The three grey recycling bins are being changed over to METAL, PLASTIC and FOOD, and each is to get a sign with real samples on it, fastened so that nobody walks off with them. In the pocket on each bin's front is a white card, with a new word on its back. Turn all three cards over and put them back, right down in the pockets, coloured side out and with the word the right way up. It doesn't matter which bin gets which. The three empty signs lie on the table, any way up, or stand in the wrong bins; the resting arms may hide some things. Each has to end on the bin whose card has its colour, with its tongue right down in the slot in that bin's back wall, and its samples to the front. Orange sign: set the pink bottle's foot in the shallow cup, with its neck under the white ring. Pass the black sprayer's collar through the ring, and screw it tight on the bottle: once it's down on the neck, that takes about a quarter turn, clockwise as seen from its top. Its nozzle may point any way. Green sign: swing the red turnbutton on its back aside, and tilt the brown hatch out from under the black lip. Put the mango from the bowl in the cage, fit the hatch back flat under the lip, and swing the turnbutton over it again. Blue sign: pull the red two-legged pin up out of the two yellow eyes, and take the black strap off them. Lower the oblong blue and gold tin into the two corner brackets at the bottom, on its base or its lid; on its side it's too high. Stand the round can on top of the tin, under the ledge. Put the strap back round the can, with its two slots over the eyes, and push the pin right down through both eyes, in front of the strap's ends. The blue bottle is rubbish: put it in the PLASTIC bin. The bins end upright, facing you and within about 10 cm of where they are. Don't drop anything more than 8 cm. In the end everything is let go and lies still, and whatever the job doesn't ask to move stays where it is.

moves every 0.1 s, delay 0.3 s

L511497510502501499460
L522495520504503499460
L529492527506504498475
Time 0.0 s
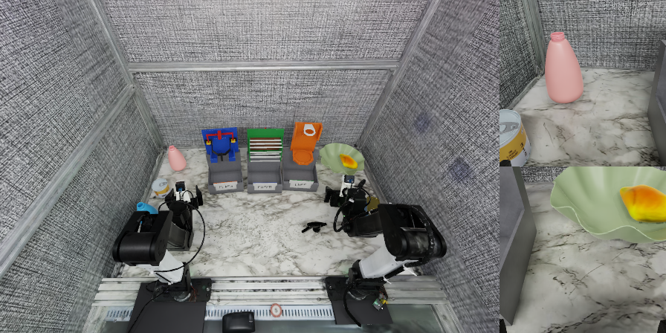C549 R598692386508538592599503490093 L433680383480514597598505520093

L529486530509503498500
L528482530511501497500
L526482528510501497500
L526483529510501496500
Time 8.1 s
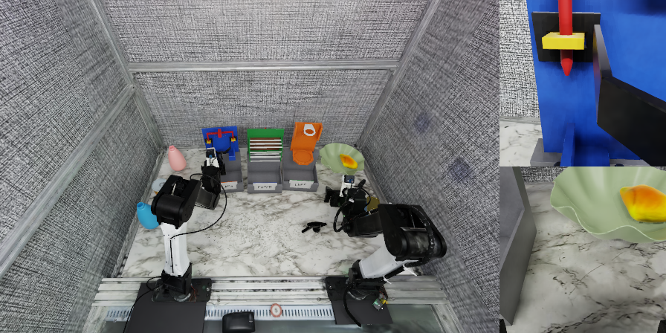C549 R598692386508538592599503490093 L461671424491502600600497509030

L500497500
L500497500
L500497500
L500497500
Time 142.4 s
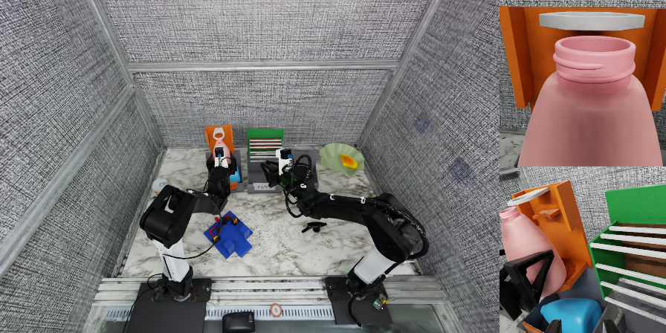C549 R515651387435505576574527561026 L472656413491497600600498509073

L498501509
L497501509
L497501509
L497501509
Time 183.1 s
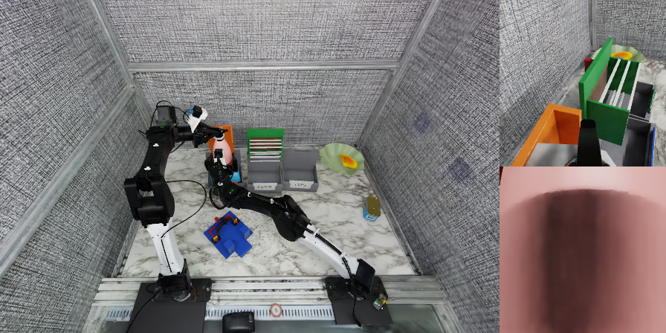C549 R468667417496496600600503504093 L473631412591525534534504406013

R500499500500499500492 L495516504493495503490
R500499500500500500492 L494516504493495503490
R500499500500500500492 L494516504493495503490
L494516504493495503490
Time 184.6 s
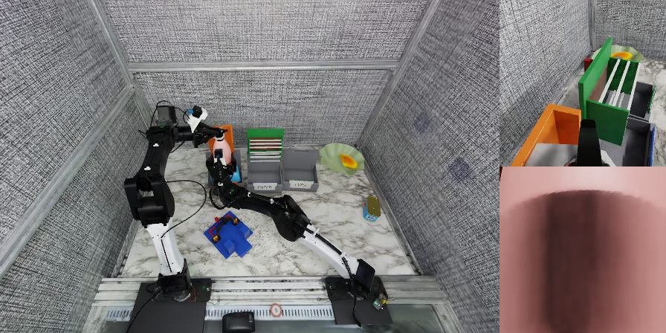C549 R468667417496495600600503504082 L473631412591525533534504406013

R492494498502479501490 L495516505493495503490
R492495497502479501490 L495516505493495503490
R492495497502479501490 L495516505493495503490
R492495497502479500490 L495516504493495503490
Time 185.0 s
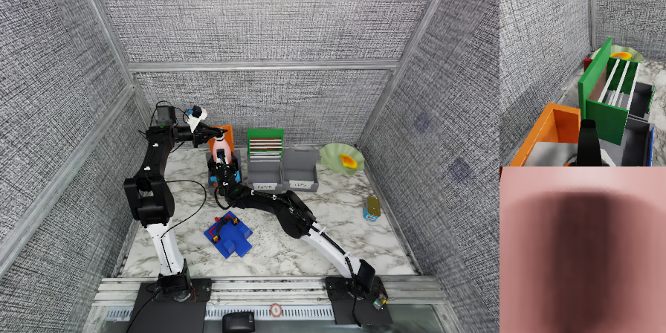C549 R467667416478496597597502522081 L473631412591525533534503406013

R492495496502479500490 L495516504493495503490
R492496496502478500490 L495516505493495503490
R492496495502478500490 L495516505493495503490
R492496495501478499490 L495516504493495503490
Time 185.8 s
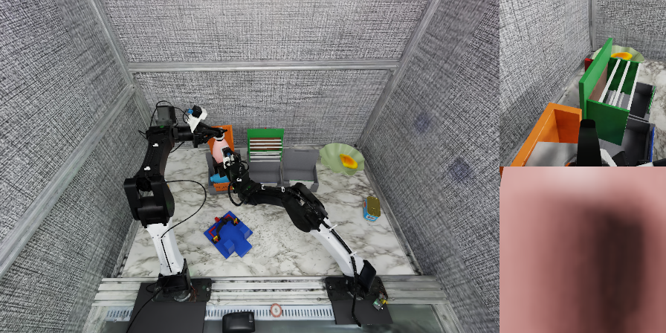C549 R467667416451496587587501549081 L473631412591525534534502406013

R502499502 L496516503494496503490
R501499501500498500490 L496516503494496503490
R501499501500495500490 L496516503494496503490
R500499500500492500490 L496516503494496503490
R499500500501489499490 L496516503494496503490
R499500500500490499490 L496516503494496503490
R499499499500491500490 L496516503494496503490
R499500499500492500490 L496516503494496503490
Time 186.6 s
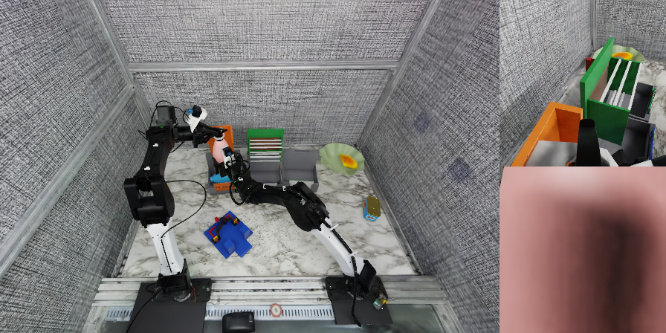C549 R467667416449496586586500551081 L473631412591525534535502406013

R499500499500493500490 L496516503494496503490
R500500499500493500490 L496516503494496503490
R500500499500494500490 L496516503494496503490
R500500499500495500490 L495516503494496503490
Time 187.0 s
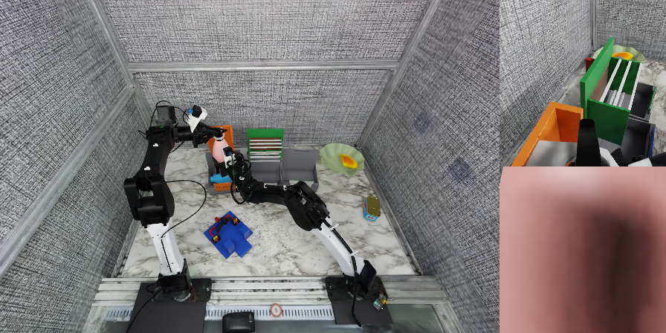C549 R467667416446496584584500554081 L473631412591525534535502406013

R500500499500496500504 L496516503494496503490
R500500499500496500500 L496516503495496503490
R500500499500496500514 L496516503494496503490
R500500499500497500513 L496516503494496503490
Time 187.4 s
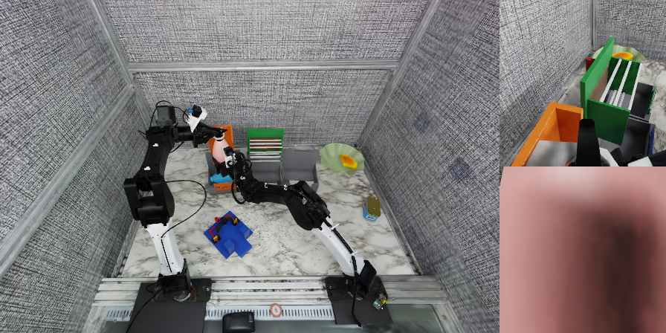C549 R467667416444496583583500556080 L473631412591525534535502406013

R500499500500499500509 L496516503494496503490
R500494500 L496516503494496503490
R499492499 L495516503494496503490
R500492500 L495516504494496503490
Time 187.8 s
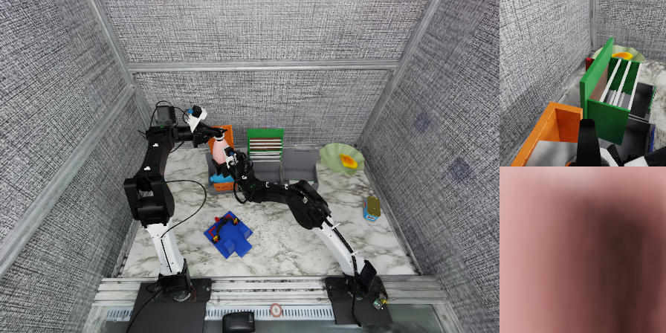C549 R468669416440498580580499560092 L473631412591525534534503406013

R507493490501503502500 L496512503495496503490
R514494479501504502500 L497509502496497503490
R520493471501505502500 L497506502497498502490
R521488469502505503500 L498503501498498502490
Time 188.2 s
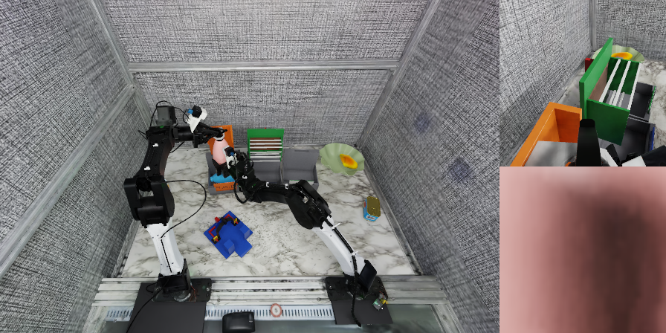C549 R469670415441499580580499559092 L473631412591525534534503406013

R519477473503505505500 L498500501499498501490
R517469478504504505500 L498498501500498501490
R514464483504504505500 L498498501
R512465487503503504500 L498498501
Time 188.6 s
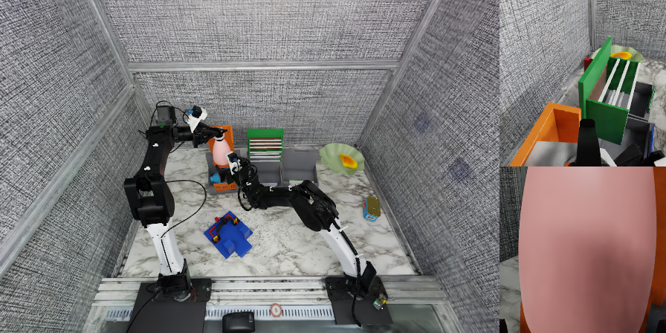C549 R474670406442501582582499558092 L473631412591525533534503406013

R510471489502503503500 L498498501
R506484493 L498498501
R505493494 L498498501
R503499495 L498498501
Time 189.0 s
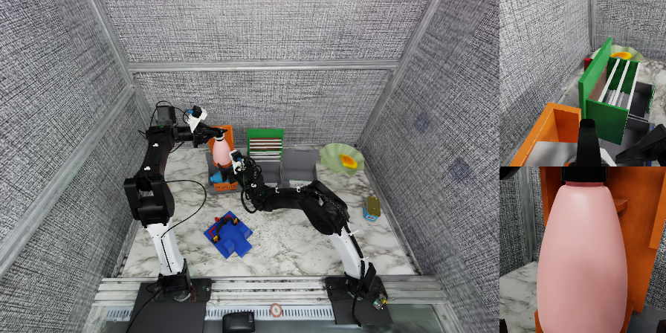C549 R477657401444495582583501557092 L473631412591525533534503406013

R504500494498502498500 L498498501
R504497494 L498498501
R504495494 L498498501
R504495495 L499498500
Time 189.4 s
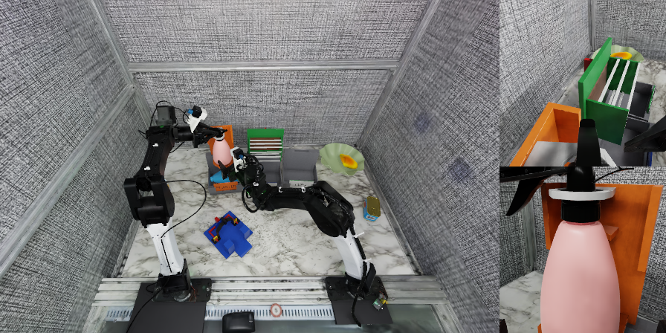C549 R478654399444495583583501556092 L473631412591525533534503406013

R503497495 L499498500
R503500496 L499498500
R502503497 L499498500
R501505498 L499498499
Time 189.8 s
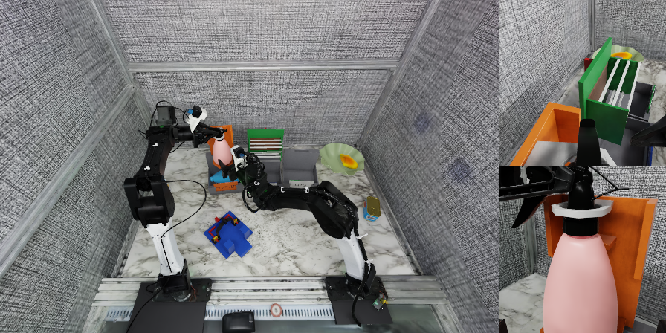C549 R479651398444494583583501556092 L473631412591525534534503406013

R501506499 L499498499
R501506499 L499498499
R501505499 L499498500
R501503500 L500498500
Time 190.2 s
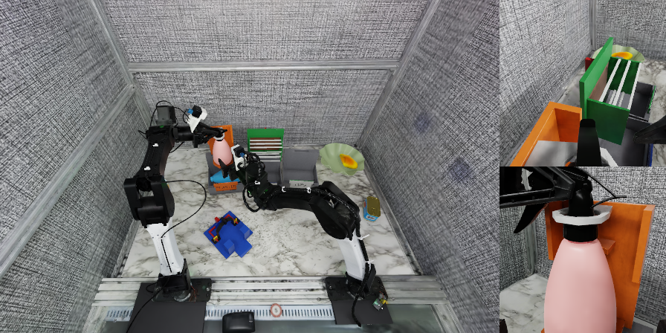C549 R479651398444495583583501556092 L473631412591525534534503406013

L500498500
L500498500
L500498500
L500498499
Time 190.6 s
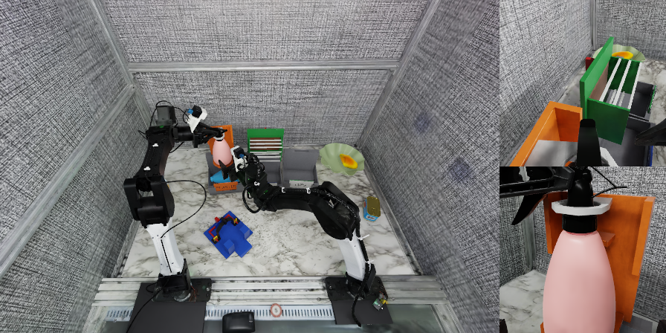C549 R479652398445496584584501555092 L473631412591525534535503406013

L500498499
L500498499
hold
hold
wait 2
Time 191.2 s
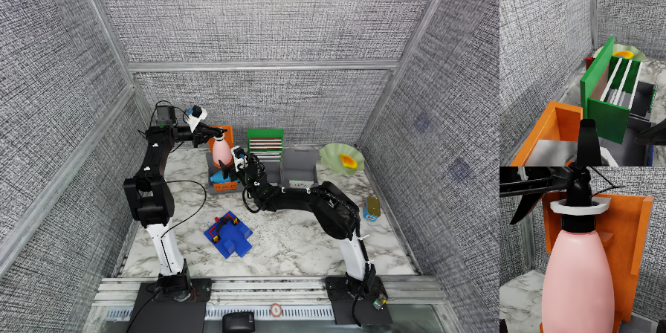C549 R479652398445496584584501555092 L473631412590526535535503406013

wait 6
R513495495499497499500 L500499500500501500528
R527491490497495497500 L500499500500501500528
R525490490497495497500 L500497500501501500522
R516488497499496500500 L488490496504502499500
R504496501499497500500 L475486491505502499500
R498510500498497498500 L465485486504502499500
R498512501497498498500 L464488482501502498500
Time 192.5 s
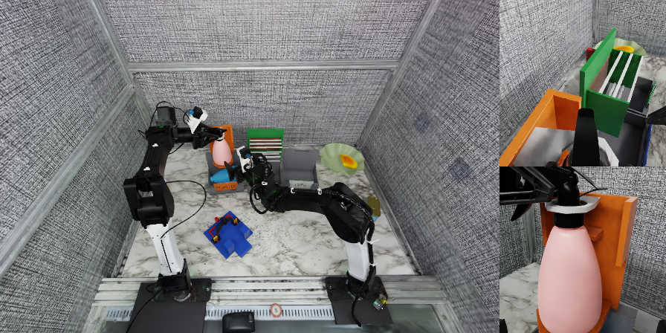C549 R487647394443497582582500557092 L472633412589529535537499407040

R498511501498498499500 L476502482493501498500
R499510502 L486516483484498498500
R500508502 L494525485478495498500
R500507503 L494526487476492500500
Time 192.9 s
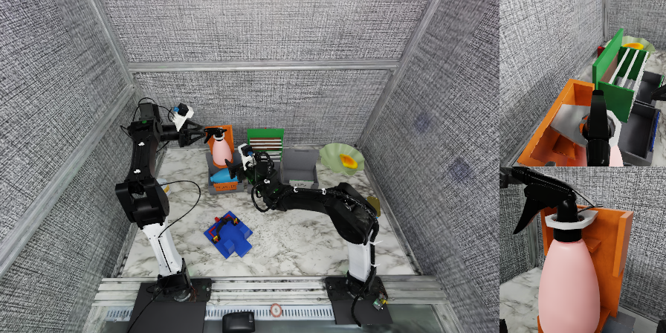C549 R486647394442498581581500558092 L458626408586530541541505409040

R499506502 L492526487475489501500
R499506501 L490520486476488502500
R499505501 L492516484477487503500
R499503501 L493515484477486503500
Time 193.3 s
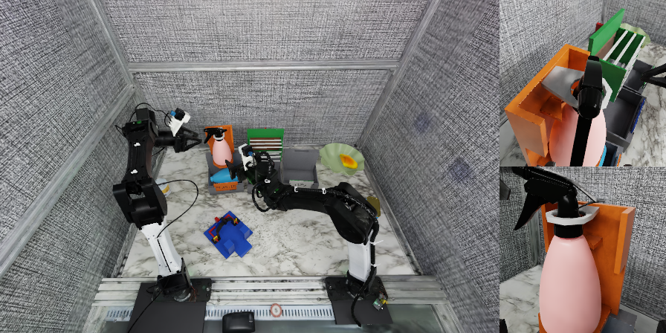C549 R486648394441499581581500559092 L455635405583540538547485413040

L496518483477485503500
L497520483477485503500
L500522483478484503500
R500498500 L502522483479483503500
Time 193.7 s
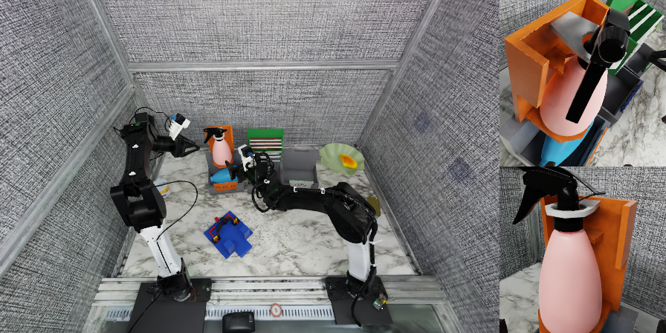C549 R486650394441500581581500559092 L452642400575554538561467428040

L505524483480483503500
L507522485481483504500
L508523486482482505500
L509524487483481505500
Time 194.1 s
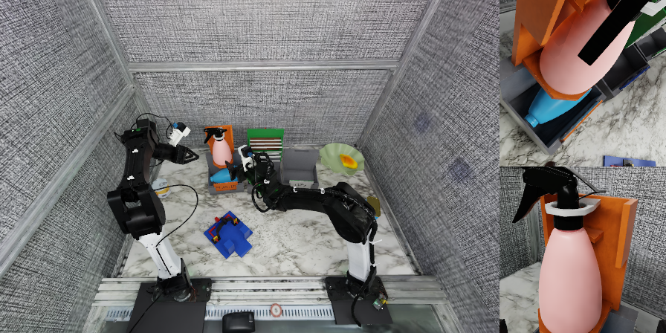C549 R486649394441500581581500559092 L452651394566566535573455449040

L509526485483480505500
L509525486484479505500
L509525487484479505500
L509525487484479506500
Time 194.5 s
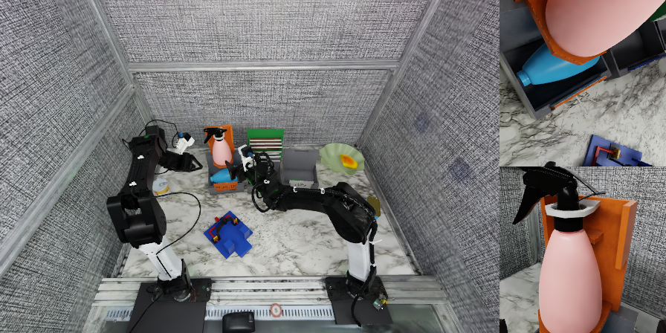C549 R486649394441500581581500559092 L454659388557576531582451469040

L509526487483479506500
L508526486483478506500
L508527484483478506500
L508527483483478506500
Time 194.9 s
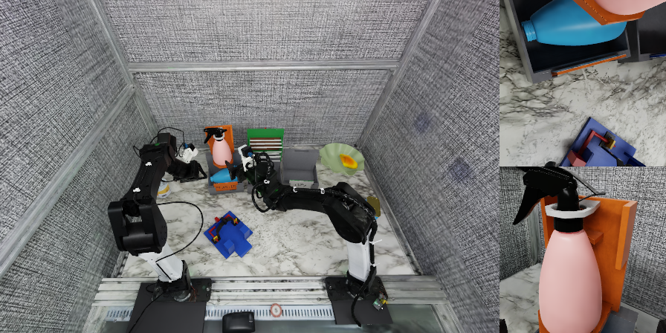C549 R486649394441500581581500559092 L456668382546585525588454494040

L509526483483478506500
L509526483483478506500
L509527482483478506500
L509529480482478506500
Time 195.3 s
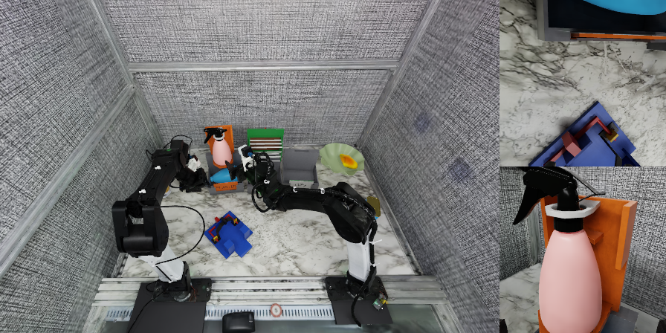C549 R486649394441500581581500559092 L459679375535593514590462522040

L510531479481478506500
L510532479480478506500
L510533480480479506500
L508531480481481505500
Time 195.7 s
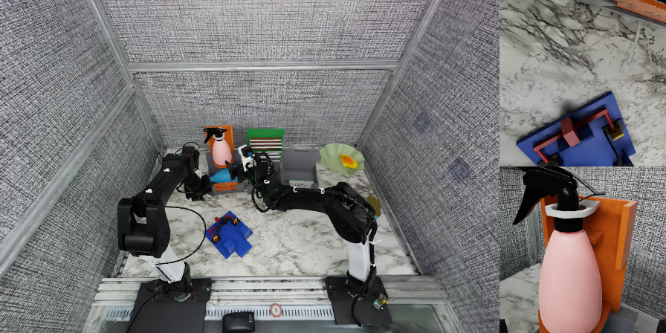C549 R486649394441500581581500559092 L460686370528596507586472541040

L507527481483483505500
L505519486488488504500
L505516487489490504500
L505516487490492503500
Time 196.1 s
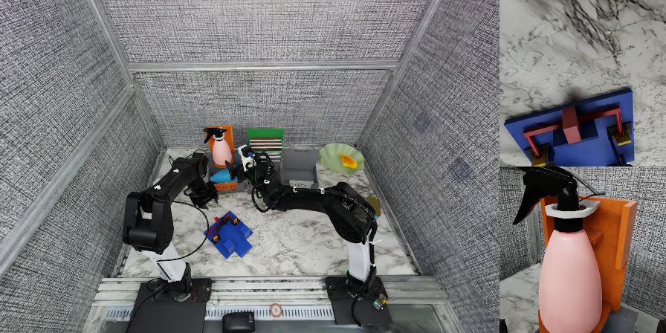C549 R486649394441500581581500559092 L463694364524597495578484561040

L504517486489493503500
L504517486489493503500
L504516487489494503500
L504515486489494503500
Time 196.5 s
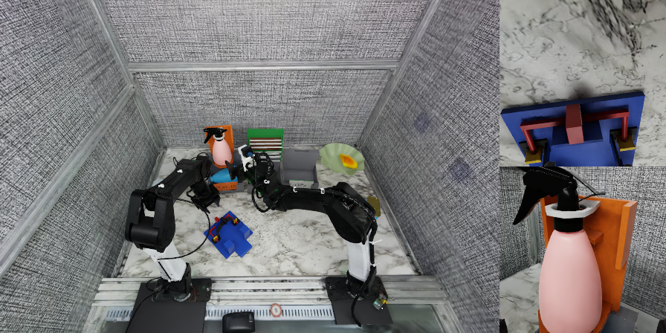C549 R486649394441500581581500559092 L463697362523597492573489567040

L504515485489494503500
L504513486491496502500
L503511488492497502500
L502509490493498502500
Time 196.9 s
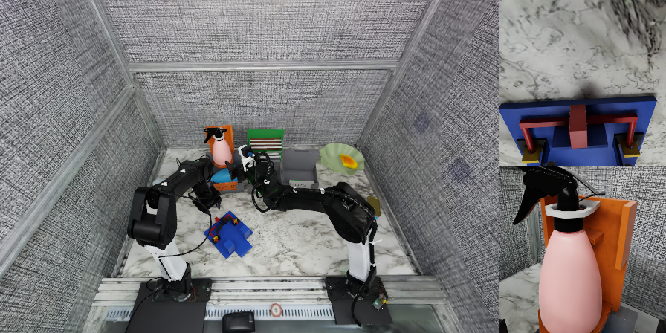C549 R486649394441500581581500559092 L464699361522597488570493571040

L502508491494499501500
L502508491494499501500
L502508491494500501500
L502507492495500501500
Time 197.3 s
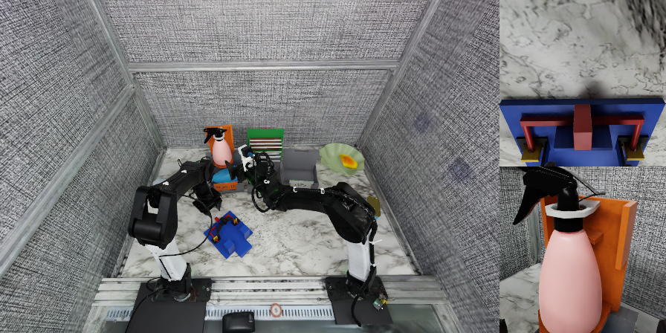C549 R486649394441500581581500559092 L464700360522597487569494573040

L502504494496500501500
L501501496
hold
hold
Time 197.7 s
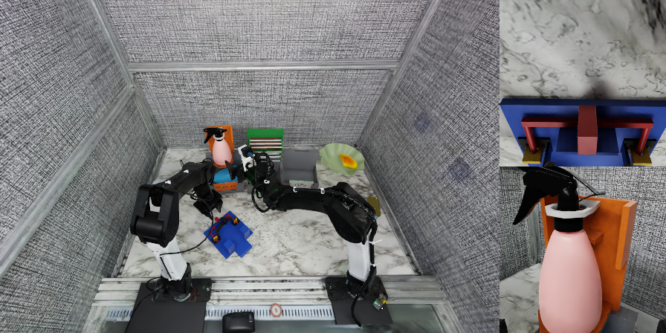C549 R486649394441500581581500559092 L464702358521596483569498573040

hold
hold
hold
L501507500
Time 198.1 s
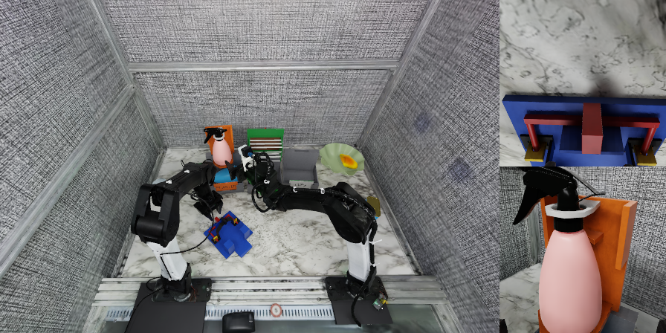C549 R486649394441500581581500559092 L464703357520596481569500573040

L502514499
L503518499
L503514502
L504511505503500499500
L504510506504499499500
L503511504503499499500
L503511504
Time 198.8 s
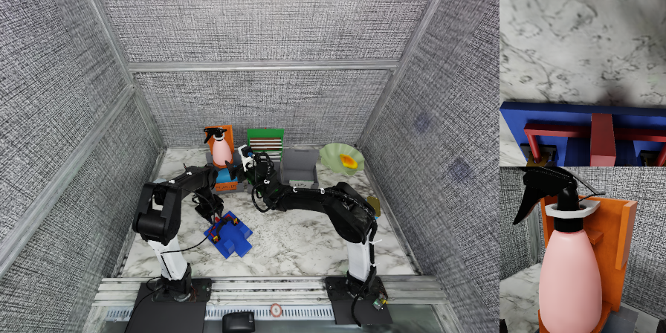C549 R486649394441500581581500559092 L465707356520596480569501573040

L503511504
L503511504
L503509504
L502506505
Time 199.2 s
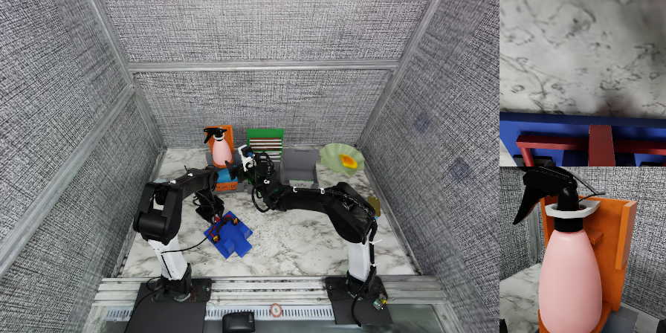C549 R486649394441500581581500559092 L465710355520596480568501573040

L502503505
L502502504
L501502503
L501502503
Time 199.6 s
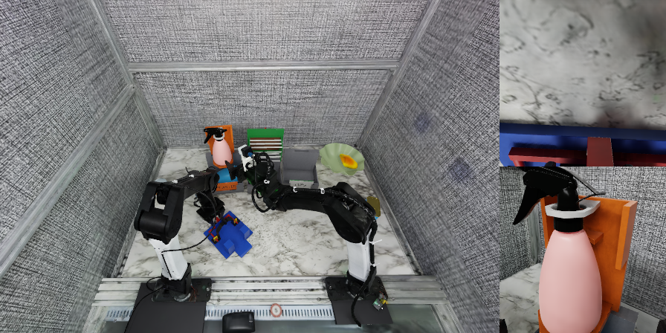C549 R486649394441500581581500559092 L465712356520596481568500573040

L501501503
L501501502
hold
hold
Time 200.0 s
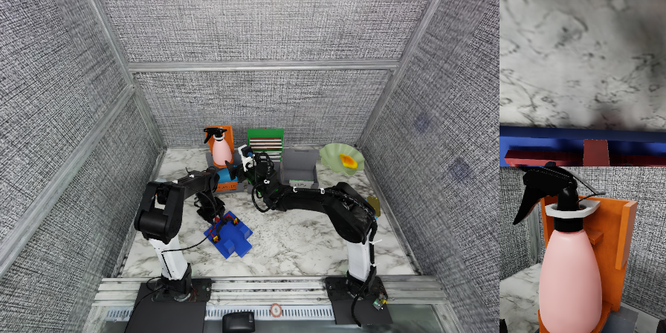C549 R486649394441500581581500559092 L465712356520596482568499573040

hold
L500500499500500500460
L500500499500500500460
L500500499500500500483
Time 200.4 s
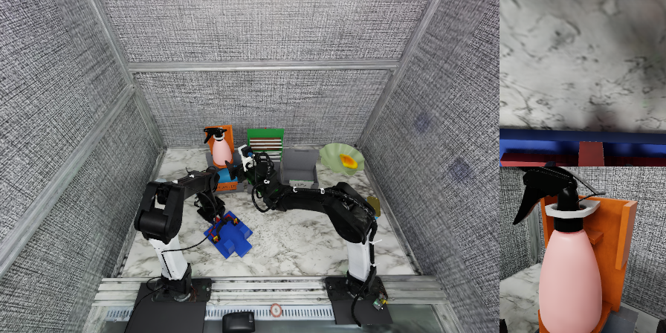C549 R486649394441500581581500559092 L466712357520596483568499573029

L499500499500501500488
L499499499500501500488
L499500499500501500488
hold
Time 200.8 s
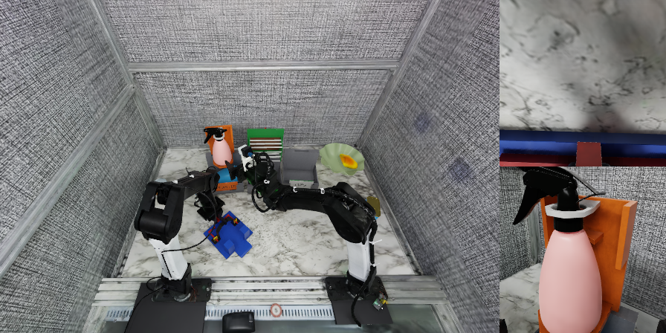C549 R486649394441500581581500559092 L466712357521596483568498573013

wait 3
L499501500499500500490
L498503501
L495503504
L493503507
L491502509
L488502512
L486503514
L485503516
L486503516
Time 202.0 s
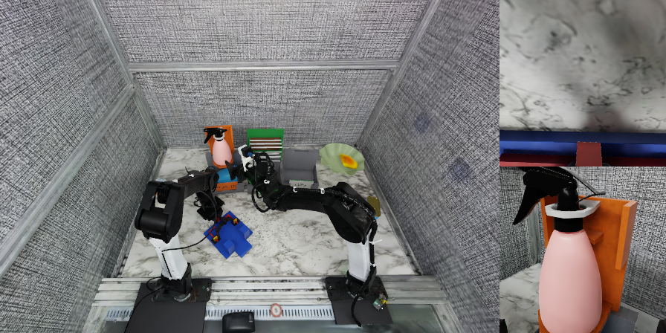C549 R486649394441500581581500559092 L466712357523595481569498573013

L486503517502500502490
L485503518503500503490
L485503518503499503490
L488502517503499504490
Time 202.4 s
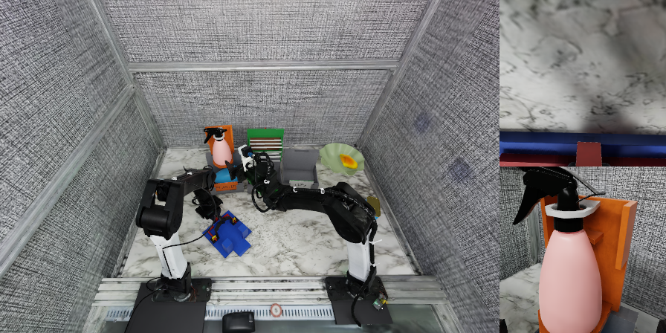C549 R486649394441500581581500559092 L464712358524595479569499573013

L490502515504499504490
L491502514504499504490
L491503514504499503490
L491503514504499503490
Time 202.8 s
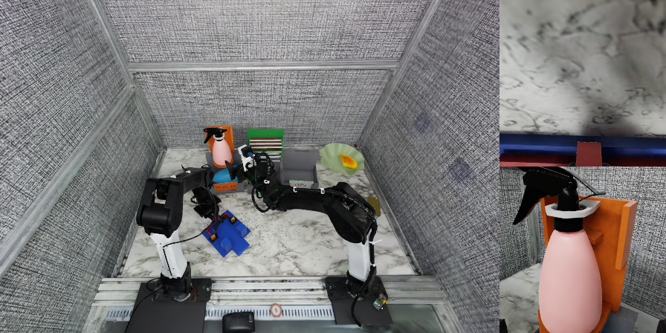C549 R486649394441500581581500559092 L463712359524594478569499572013

L492502513504499503490
L495502511503499503490
L497502508503500502490
L498502506
